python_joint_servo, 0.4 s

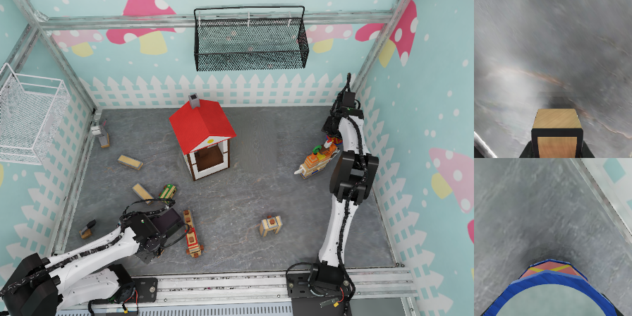R joints -14 140 124 -50 10 17, 551 -468 59, 36 -26 -90, -54 -84 3, 72. L joints -49 66 35 -63 -14 -106, 123 228 46, 14 21 -97, 83 -55 -1, 31. Camera -105 -27 986, 51 -3 -86, -3 -100 2
right.servo_j([-0.245, 2.436, 2.164, -0.865, 0.166, 0.290])
right.gripper.move(0.072)
left.servo_j([-0.851, 1.154, 0.619, -1.099, -0.249, -1.844])
left.gripper.move(0.031)

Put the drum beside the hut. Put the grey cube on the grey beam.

right.servo_j([-0.171, 2.275, 2.164, -0.955, 0.212, 0.369])
right.gripper.move(0.032)
left.servo_j([-0.856, 1.151, 0.641, -1.118, -0.249, -1.849])
left.gripper.move(0.000)
